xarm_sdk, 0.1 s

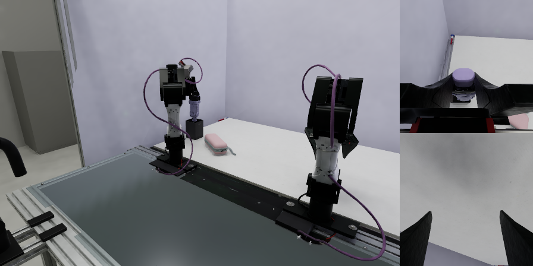R 214 -263 134, 40 21 -89, -66 74 -13, 93. L 307 461 258, 99 1 -15, 2 -100 7, 39. Camera -708 -440 511, 72 61 -34, 65 -76 0
right.set_servo_cartesian([214.1, -263.3, 133.8, -171.9, 25.8, -134.8])
right.set_gripper_position(850)
left.set_servo_cartesian([306.6, 460.7, 258.1, 156.1, -80.7, 24.8])
left.set_gripper_position(361)

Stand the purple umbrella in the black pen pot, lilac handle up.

right.set_servo_cartesian([214.2, -263.4, 133.9, -171.9, 25.8, -134.8])
left.set_servo_cartesian([308.0, 468.1, 275.5, 179.8, -86.9, 2.7])
left.set_gripper_position(0)
